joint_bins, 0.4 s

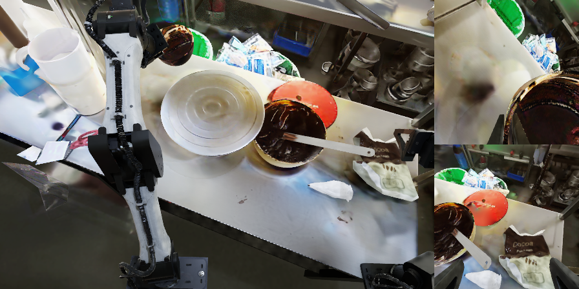R joints 22 54 64 -48 18 13, 278 -251 296, 82 1 -57, 1 -100 0, 94. L joints 9 127 140 -65 9 -25, 552 369 253, 63 -6 -78, 38 -84 37, 9. Camera 3 190 745, 46 0 -89, 2 -100 1

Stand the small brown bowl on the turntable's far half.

128 128 128 128 128 128 255 89 103 107 103 103 123 14
